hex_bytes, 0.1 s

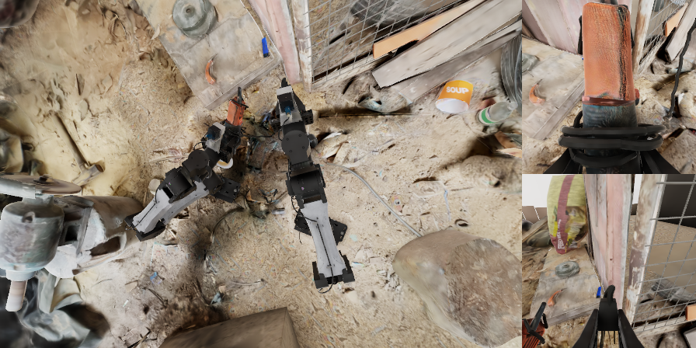R -55 665 217, -20 16 97, 98 -1 20, 21. L -256 850 150, 45 46 77, 86 1 -51, 52. Camera 1091, -18 98 1, 98 18 0

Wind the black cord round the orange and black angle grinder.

82C79C94F83C8127F8FFF8038547F58037F8803E38
